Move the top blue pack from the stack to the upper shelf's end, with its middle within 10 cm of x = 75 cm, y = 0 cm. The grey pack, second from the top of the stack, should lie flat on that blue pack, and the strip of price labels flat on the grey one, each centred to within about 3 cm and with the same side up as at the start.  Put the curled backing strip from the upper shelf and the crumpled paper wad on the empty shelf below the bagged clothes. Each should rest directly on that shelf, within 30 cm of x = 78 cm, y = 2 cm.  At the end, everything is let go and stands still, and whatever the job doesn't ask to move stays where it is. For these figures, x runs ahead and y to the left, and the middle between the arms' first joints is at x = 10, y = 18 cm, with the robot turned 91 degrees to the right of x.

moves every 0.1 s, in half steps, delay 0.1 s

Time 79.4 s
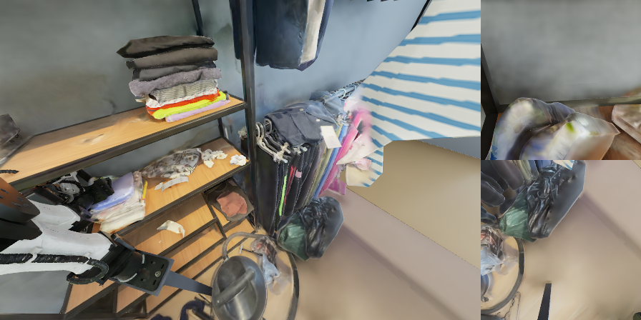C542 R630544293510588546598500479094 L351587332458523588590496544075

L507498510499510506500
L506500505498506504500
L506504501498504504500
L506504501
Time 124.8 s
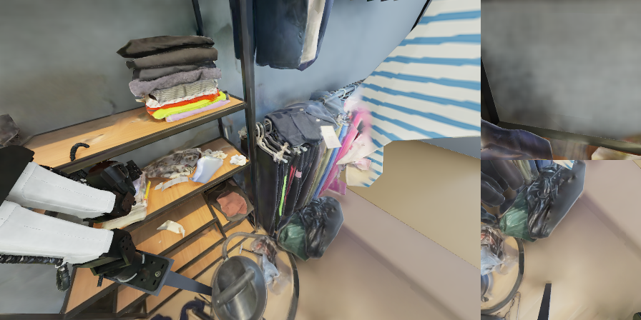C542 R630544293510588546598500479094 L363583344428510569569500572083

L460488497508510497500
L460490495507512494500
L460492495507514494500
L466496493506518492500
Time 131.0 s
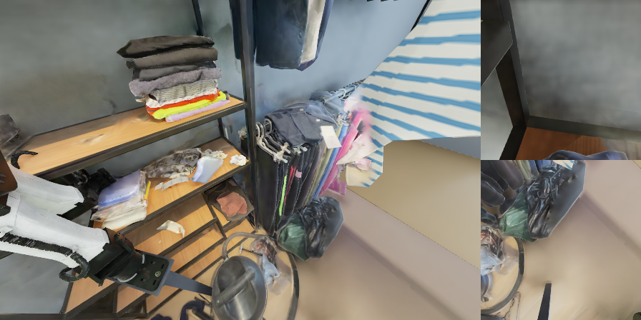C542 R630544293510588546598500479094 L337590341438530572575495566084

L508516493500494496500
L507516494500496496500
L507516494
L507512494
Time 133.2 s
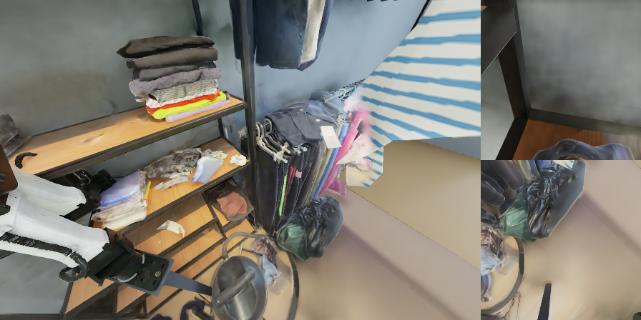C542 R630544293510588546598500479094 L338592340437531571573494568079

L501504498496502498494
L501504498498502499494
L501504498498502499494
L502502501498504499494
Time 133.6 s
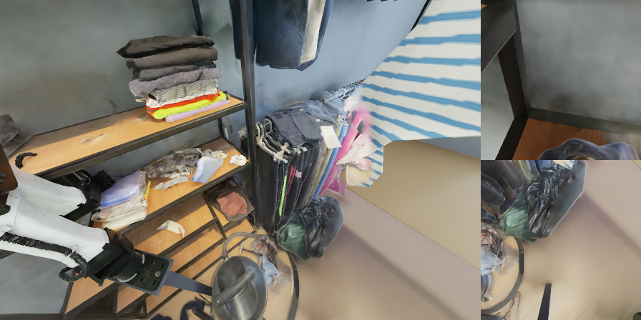C542 R630544293510588546598500479094 L338592340437531571573494568070

L502502501498504499494
L500502500498502499494
L498502499499500497494
L498500499499500497494
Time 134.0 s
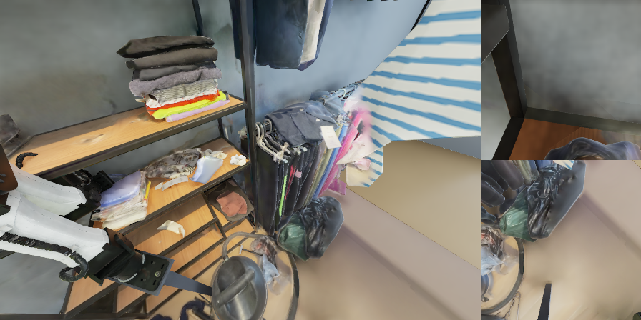C542 R630544293510588546598500479094 L338592341438532572574494567062

L498500499501500498494
L498500499500500500494
L498498499500498500494
L496498498500498500494
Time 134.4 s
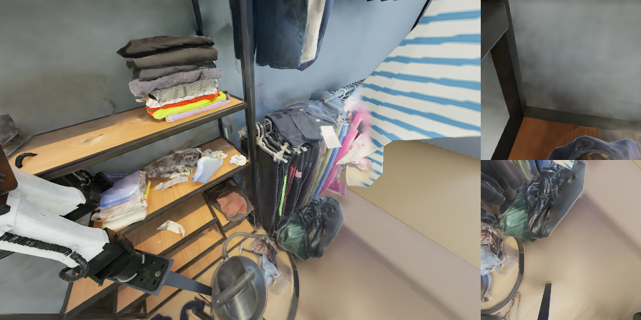C542 R630544293510588546598500479094 L339593341439532572575494566054

L496500498500498500494
L496500498500498500494
L496500498500498500494
L496500498500498500494
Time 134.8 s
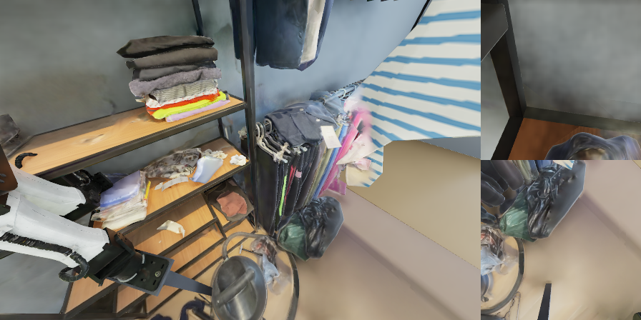C542 R630544293510588546598500479094 L339592341439532572575494566046

L498500499500498500495
hold
hold
hold
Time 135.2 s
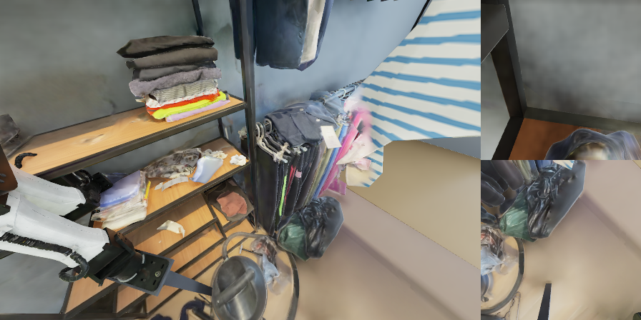C542 R630544293510588546598500479094 L338592340439532572575494566041

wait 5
L500500500500502500521
L503498499500504500521
L506500501501508498531
L507498503501510498521
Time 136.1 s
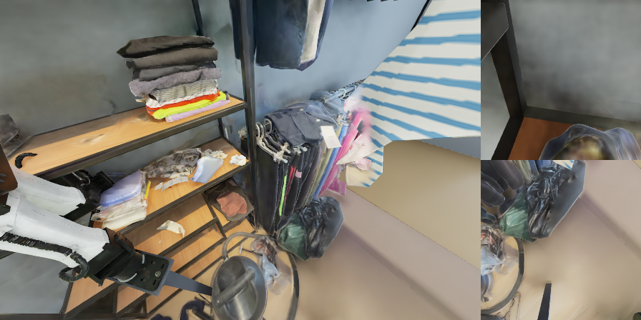C542 R630544293510588546598500479094 L339593340439533572575494566065

L510496507504514497517
L511492514505518498507
L508490517505516498500
L503492517505514498500
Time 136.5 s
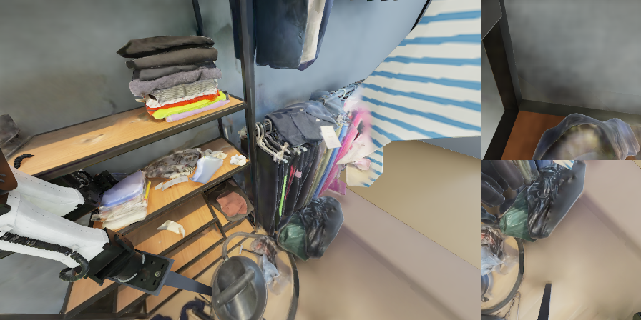C542 R630544293510588546598500479094 L339594340442535573576493564087

L502492514504510500500
L502490514505510503500
L501490512505508503500
L501490512505508503500
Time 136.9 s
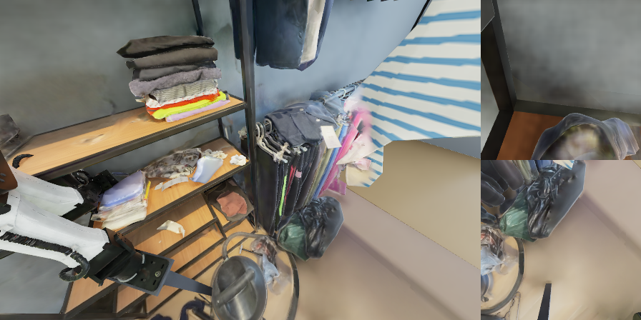C542 R630544293510588546598500479094 L339594341444535575578491562087

L502490510505508503500
L502490510505508503500
L502490510505506503500
L501490507505504503500
L501492507
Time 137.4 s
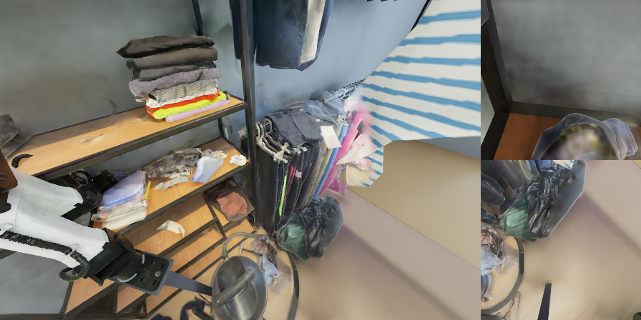C542 R630544293510588546598500479094 L340594342446535576579491561087

L500492504
L499492502
L499492502
L499492502
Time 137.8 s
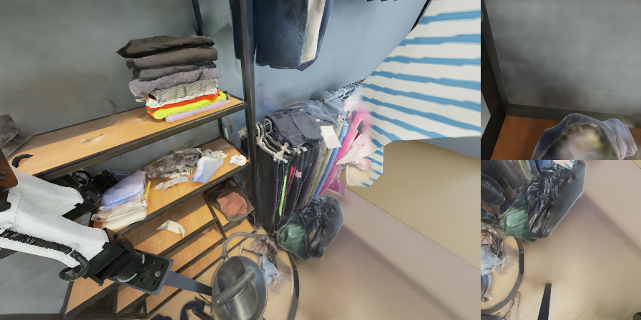C542 R630544293510588546598500479094 L340594342447534577580490559087

L497494501
L498494499
L500494500
L498494499
L500494500
L500496500
L498496499
L498496499
L498496499
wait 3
L497498501
L496498505
L495500506
L491500509
L489502510
L488502512
L489502515
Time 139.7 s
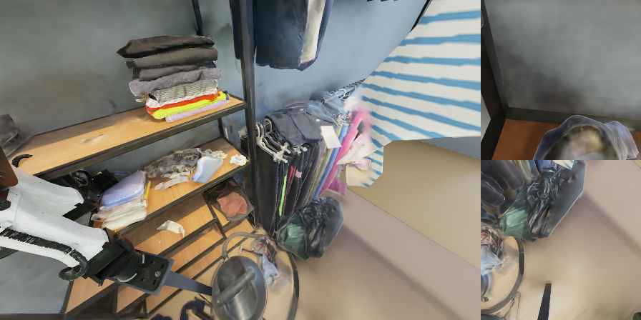C542 R630544293510588546598500479094 L339594343446533578580490559087

L488502516
L488502516
L488502516
L488502516
L488502516
L489502515
L488502516
L488502516
L488502516
L492500512
L495498506
L499498502499500502500
L502496496
L505494494500500504500
L506494492
L506494492
L506494492
L506494492
L506496492
L506496492
L503496493
L502496496
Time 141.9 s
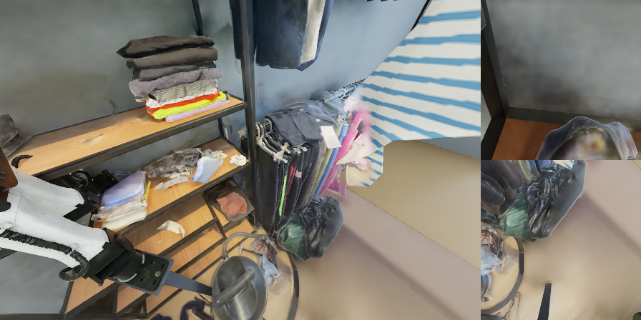C542 R630544293510588546598500479094 L340593342446532578580490560087

hold
hold
hold
L502490496501498507500
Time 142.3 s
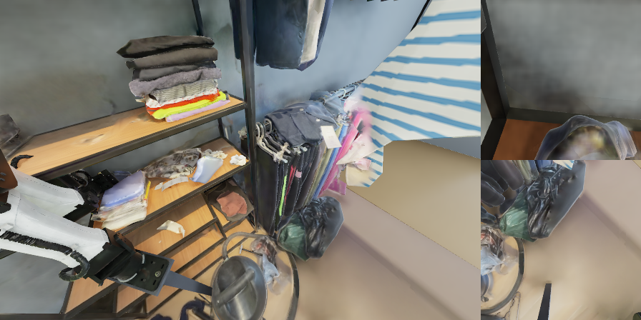C542 R630544293510588546598500479094 L340593342446532578580491559087

L507480494502496514500
L503470493501488521500
L500462496500484524500
L488462497498472523500
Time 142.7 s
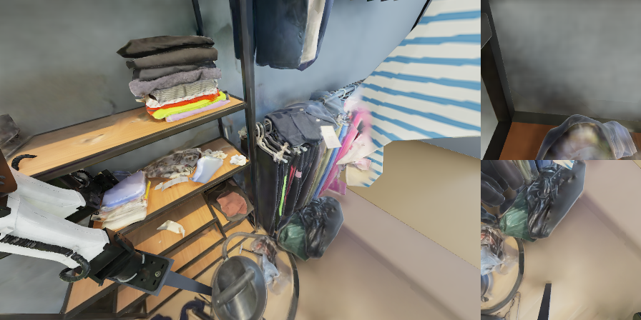C542 R630544293510588546598500479094 L342590341442528577579495561087

L477466493495462524500
L470478493493460519500
L465484490493460515500
L462486491495464511500
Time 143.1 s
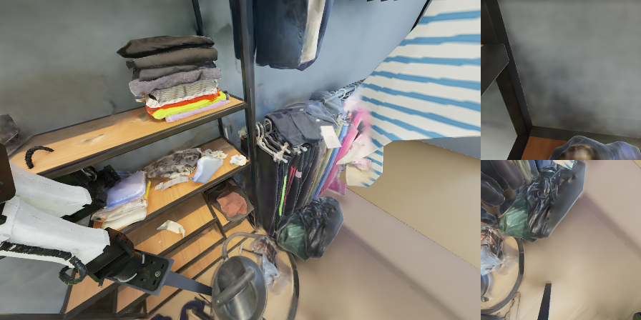C542 R630544293510588546598500479094 L341586341431523568571505570087

L467486496497472507500
L472486503499482506500
L478488505500488504500
L482490509501494503500
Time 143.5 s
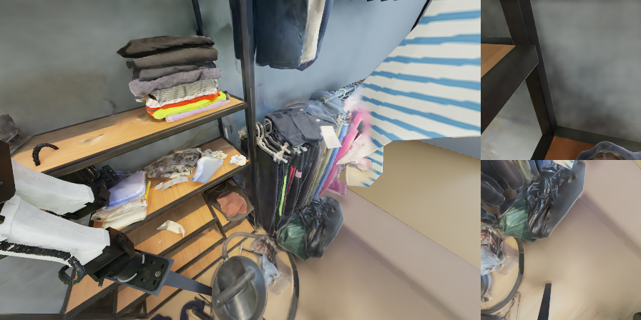C542 R630544293510588546598500479094 L339585339422522559562510578087

L486490511
L487490514
L490492511
L495496506
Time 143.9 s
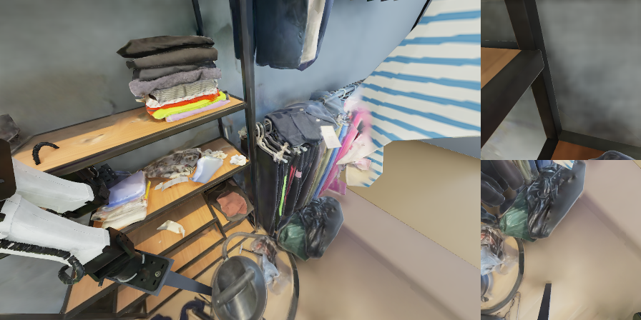C542 R630544293510588546598500479094 L337585339421521558561510579087

hold
hold
hold
L501502503
L502506501499500497500
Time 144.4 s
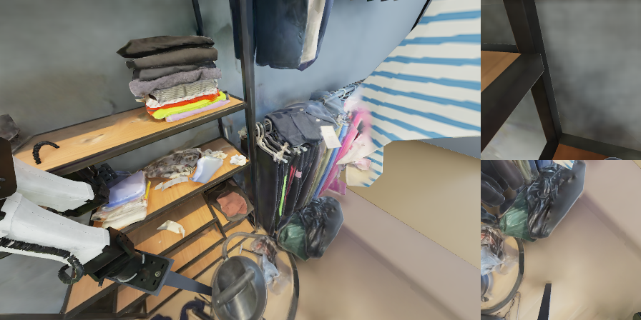C542 R630544293510588546598500479094 L337584340421521558560510579087

L500508500
L500508500
L500512500498500495500
L501512498
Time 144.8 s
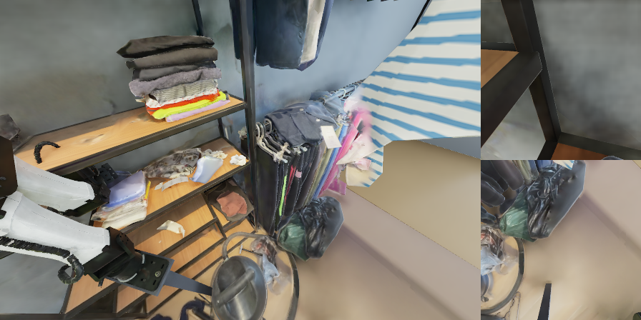C542 R630544293510588546598500479094 L337585340421521558560510579087

L501510498
L501514498496500494500
L501516498496500494500
L502518496497500492500
L502522496495500491500
L503524495493500490500
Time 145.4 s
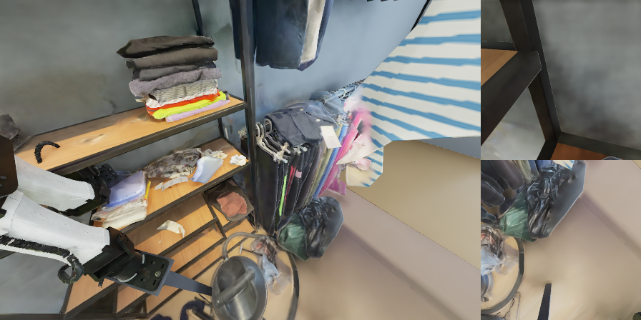C542 R630544293510588546598500479094 L337585341421522558560510579087

L503526495493500490500
L503528495493500488500
L503530495493500488500
L503530495493500488500
L503530493493500488500
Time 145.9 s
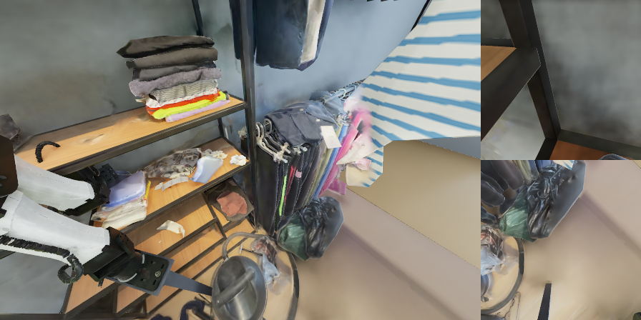C542 R630544293510588546598500479094 L337586341421523557561511579087

L503532493493500488500
L503532493493500488500
L504532495493500486500
L504530495494500489500
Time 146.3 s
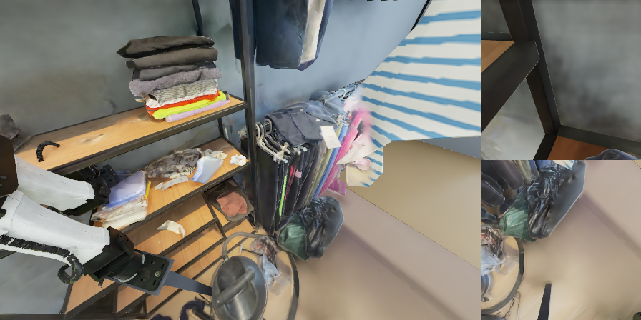C542 R630544293510588546598500479094 L337587341422525557561511579087

L503526495494500489500
L503526493496500489500
L503522493496500489500
L504522495496500489500
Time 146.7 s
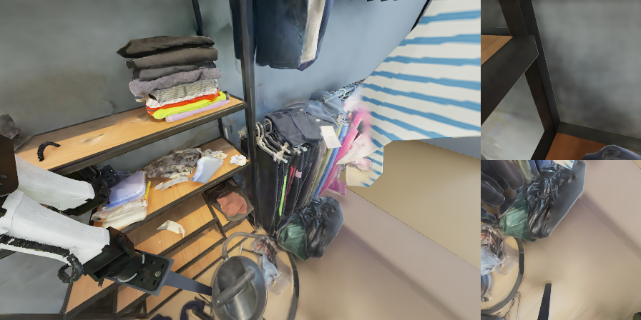C542 R630544293510588546598500479094 L337588341422526557561511579087

L504520495497500492500
L504512497498502495500
L503506499
L503504499
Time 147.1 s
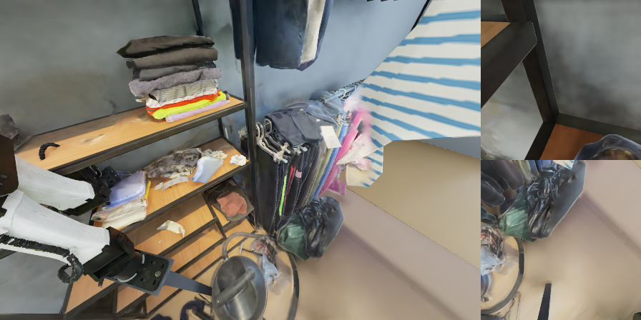C542 R630544293510588546598500479094 L337590340422529556561510579087

hold
hold
hold
hold
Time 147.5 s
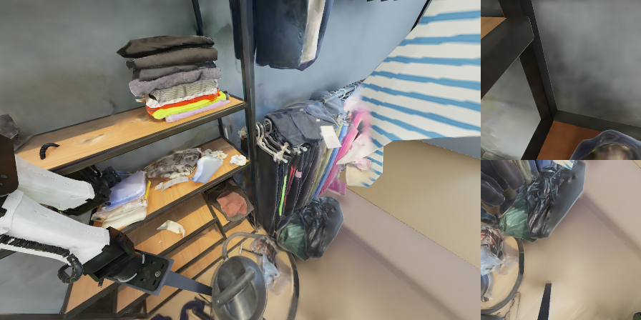C542 R630544293510588546598500479094 L338591340423530556561510578087

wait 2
L499500497
hold
L498500499500500500495
L498502499500500500495
L499502497500498500494
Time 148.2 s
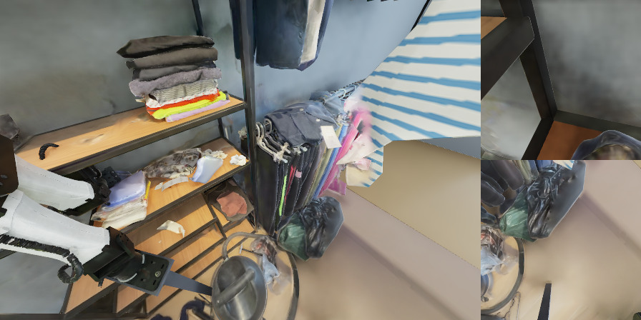C542 R630544293510588546598500479094 L337591340423530556561510578084

L500502496500498500494
L501502494500496500494
L502502492500496500495
L502502490500496500494
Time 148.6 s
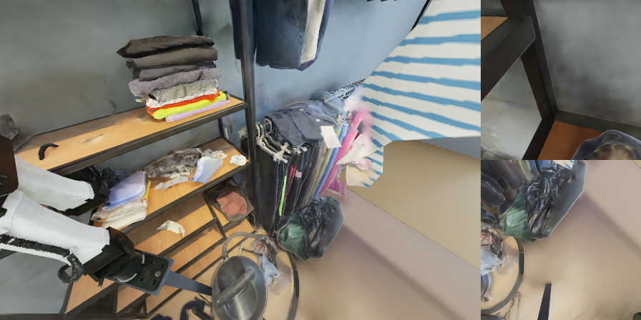C542 R630544293510588546598500479094 L337591340423530556561510578076

L503502488500494500500
L502504486500494500495
L503504484500492500500
L503502484500492500500
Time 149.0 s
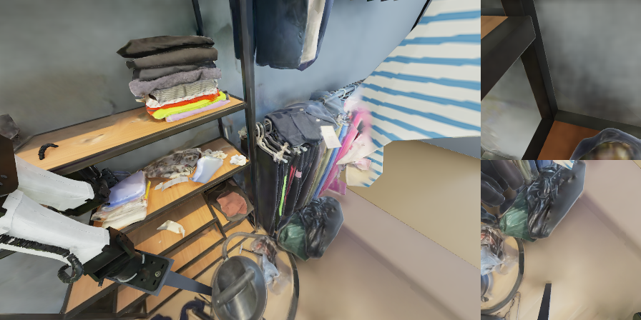C542 R630544293510588546598500479094 L337591340423531556561509578069

L502500486499494502500
L501498487501494503500
L503500488499494502500
L501498489501494503500
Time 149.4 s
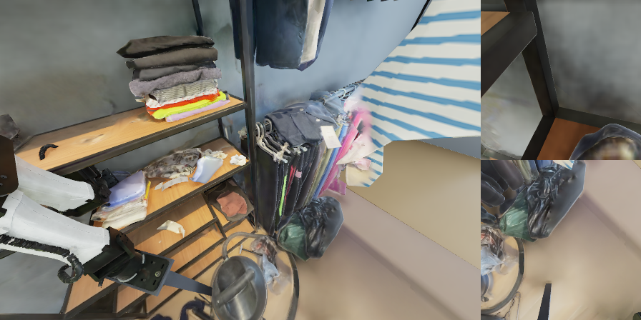C542 R630544293510588546598500479094 L338592339423531555561510579068

L502496492
L500494496
L498492499
L499490502
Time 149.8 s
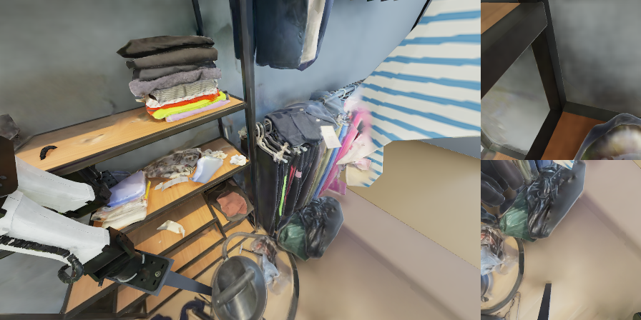C542 R630544293510588546598500479094 L337592337421531553558510581068

L501494503
L501496503
hold
hold
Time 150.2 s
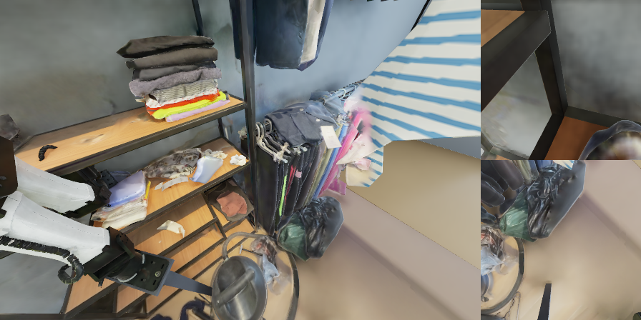C542 R630544293510588546598500479094 L337591337421530553558510581068

hold
L508498497503502499500
L514494493505504498500
L519490491508506497500
L522488495511508496500
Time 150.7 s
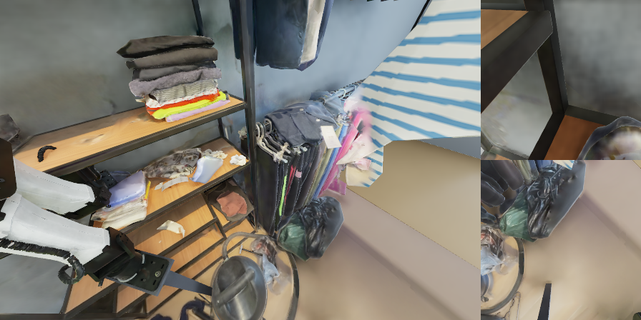C542 R630544293510588546598500479094 L338590336420529553558509581068

L520490500510512498500
L518494504509516500500
L515494509508520502506
L516488512509520504506
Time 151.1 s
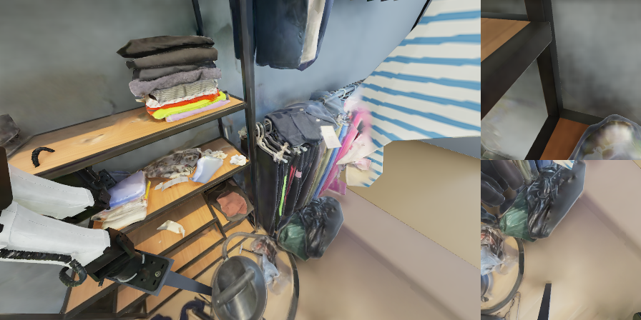C542 R630544293510588546598500479094 L341588335422526557560505580069

L514480513511522505507
L513476515513524506500
L513476515513524506500
L517478517513526506500
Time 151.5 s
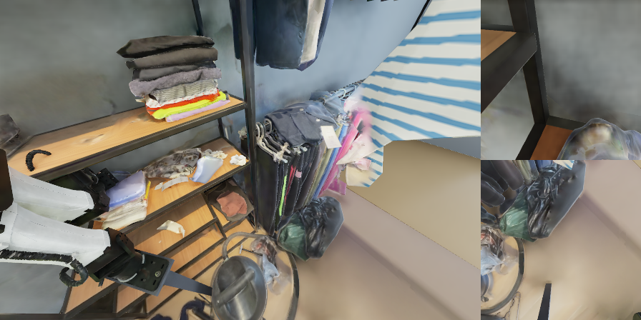C542 R630544293510588546598500479094 L343586336426521564566501575077

L518484524512528503506
L517488530512530499506
L517492534511530496507
L515500538508530493500
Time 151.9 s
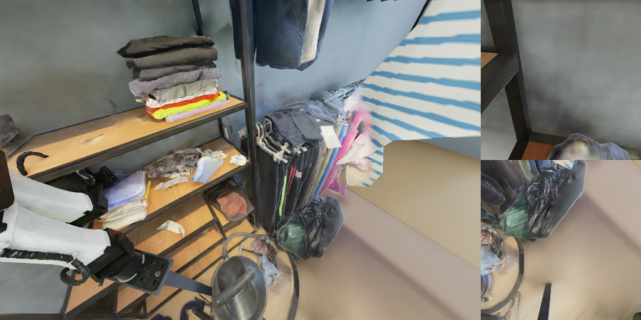C542 R630544293510588546598500479094 L344583338432515572572498569082

L515500540509530491505
L511494543509530491500
L507488543508526493500
L502484543506524496500
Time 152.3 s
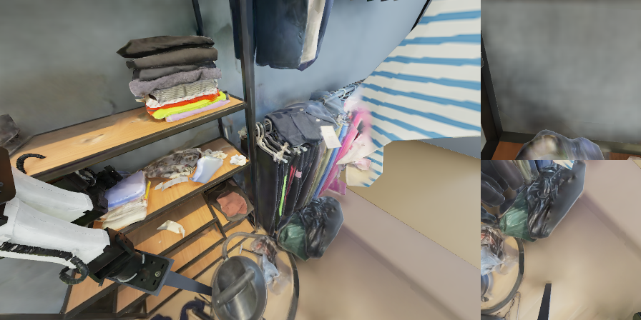C542 R630544293510588546598500479094 L347584342442516580580493560089

L500490538504520497500
L499496535502518496500
L498498528500514496500
L498498528500514496500
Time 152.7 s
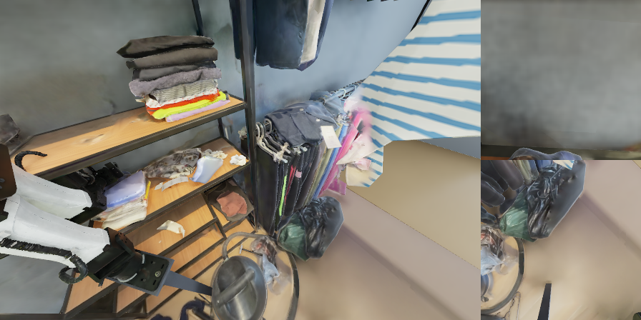C542 R630544293510588546598500479094 L348583346448514584584490553089

L499500530498514495500
L500506533497516492500
L502512534495516491500
L503518528493514490500
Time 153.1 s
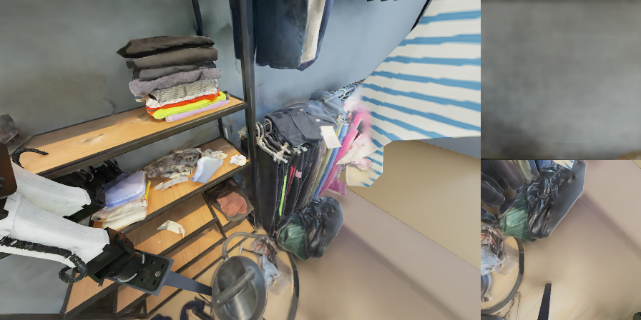C542 R630544293510588546598500479094 L348580349451512587586489550089

L501520521493510490500
L501518516493508492500
L500516515493508492500
L500516515493508492500
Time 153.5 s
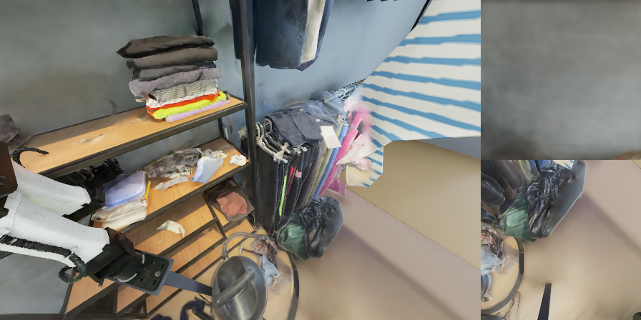C542 R630544293510588546598500479094 L348581350453513587587488549089

L500514515494508493500
L499512513495506496500
L502514505495504496500
L501510503
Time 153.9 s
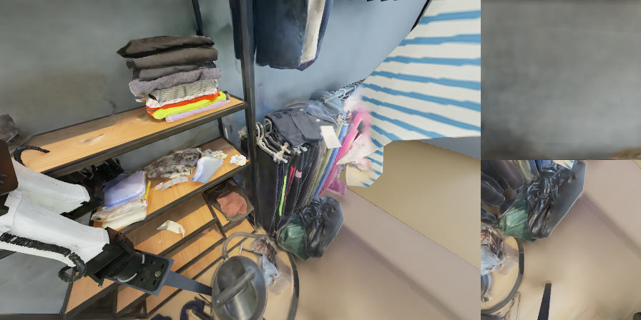C542 R630544293510588546598500479094 L348582352456516588588487546089

hold
hold
L498496499
hold
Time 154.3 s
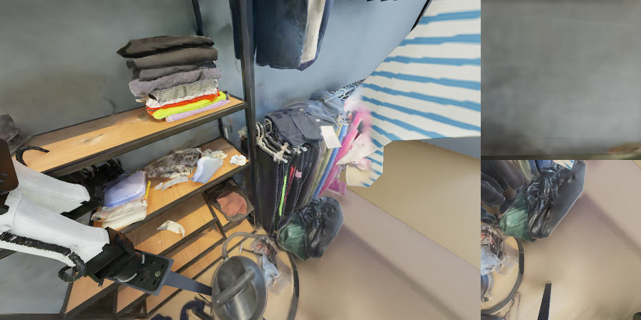C542 R630544293510588546598500479094 L349583352457517589588486546089

hold
L500498500
L500500500
L500502500500500500500
L500504500
L499504497498500499500
L501504498
L501504498
L503506499498500499500
L501506498
L501508498496500498500
L501510498
L501510498495500497500
